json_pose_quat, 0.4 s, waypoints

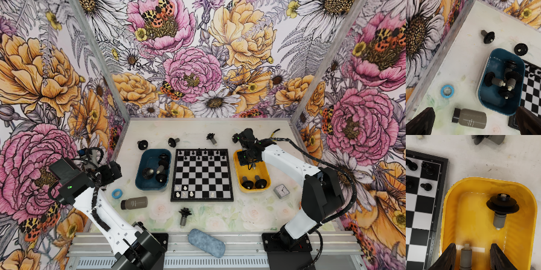R 353 -165 117, 40 -4 -91, 18 -98 12, 42. L 207 435 255, 69 9 -72, 35 -91 22, 92. Camera -129 61 887, 64 -1 -77, 0 -100 1
{"right": {"position": [0.353, -0.165, 0.117], "rotation": [0.041, 0.973, 0.099, 0.203], "gripper": 0.042}, "left": {"position": [0.207, 0.435, 0.255], "rotation": [0.036, 0.904, 0.208, 0.372], "gripper": 0.092}}

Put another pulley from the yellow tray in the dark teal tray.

{"right": {"position": [0.344, -0.206, 0.099], "rotation": [0.079, 0.977, 0.094, 0.173], "gripper": 0.043}, "left": {"rotation": [0.036, 0.904, 0.207, 0.372]}}
